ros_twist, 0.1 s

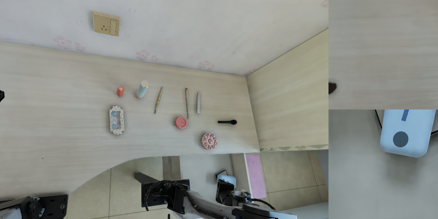R -8 -527 -46, 31 -36 -88, -94 5 -35, 42. L 279 269 309, 47 -2 -88, -4 -100 1, 93. Camera 146 8 705, 27 -32 -91, -4 -95 32

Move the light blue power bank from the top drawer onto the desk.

right_twist: {linear: {x: 0.113, y: -0.040, z: -0.083}, angular: {x: -0.34, y: 0.78, z: -0.26}}
right_gripper: {position: 0.042}
left_twist: {linear: {x: 0.000, y: 0.000, z: 0.000}, angular: {x: 0.00, y: 0.00, z: 0.00}}
left_gripper: {position: 0.093}
